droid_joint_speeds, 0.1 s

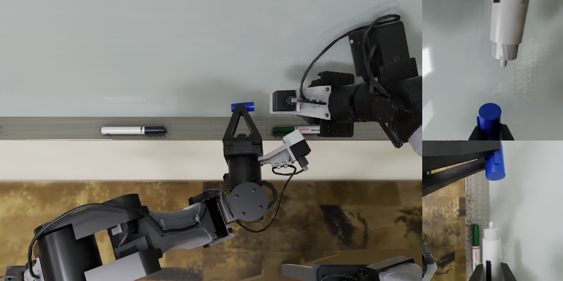R joints 16 83 73 -55 -18 -73, 311 -160 178, 28 42 -86, 95 -1 31, 16. L joints -70 120 58 68 -72 87, 307 -52 163, 100 3 4, 4 -13 -99, 17. Camera 62 9 787, 29 -1 -96, 0 -100 1

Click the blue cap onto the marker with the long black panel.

[0.00, 0.00, 0.00, 0.00, 0.00, 0.00, 1.00, 0.00, 0.00, 0.00, 0.00, 0.00, 0.00, 1.00]
